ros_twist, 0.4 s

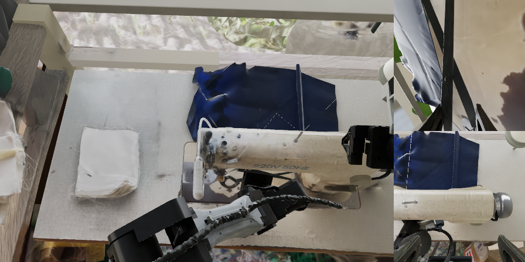R 274 -271 316, 47 0 -88, 1 -100 1, 93. L 288 -96 35, 68 1 -73, -73 11 -68, 40. Camera 48 35 822, 42 2 -91, 4 -100 0

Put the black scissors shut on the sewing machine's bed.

right_twist: {linear: {x: 0.000, y: 0.000, z: 0.000}, angular: {x: 0.00, y: 0.00, z: 0.00}}
right_gripper: {position: 0.093}
left_twist: {linear: {x: 0.013, y: 0.000, z: -0.002}, angular: {x: 0.00, y: 0.00, z: 0.01}}
left_gripper: {position: 0.037}
